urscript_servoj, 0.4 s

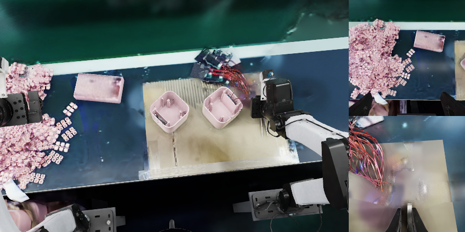R joints 5 88 31 2 4 7, 333 -293 14, 57 -2 -82, -6 -100 -1, 16. L joints 13 77 98 -84 5 12, 276 360 310, 46 2 -89, 1 -100 -2, 95. Camera 1 29 958, 31 -3 -95, -11 -99 0
servoj([0.0886, 1.5414, 0.5424, 0.0291, 0.0732, 0.1191]) # right
rq_move(211) # right
servoj([0.2325, 1.3501, 1.7163, -1.4639, 0.0915, 0.2047]) # left
rq_move(0) # left

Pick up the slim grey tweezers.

servoj([0.0886, 1.5418, 0.5424, 0.0300, 0.0783, 0.1191]) # right
rq_move(249) # right
